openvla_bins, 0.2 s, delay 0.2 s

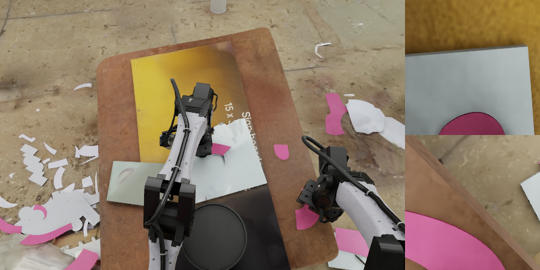R 310 197 852, 8 39 92, 84 47 -27, 55. L -2 41 936, 7 41 91, -5 -91 42, 44. Camera 1038, 0 -56 -83

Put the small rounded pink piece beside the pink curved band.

128 128 128 128 128 128 120 128 128 128 128 128 128 115
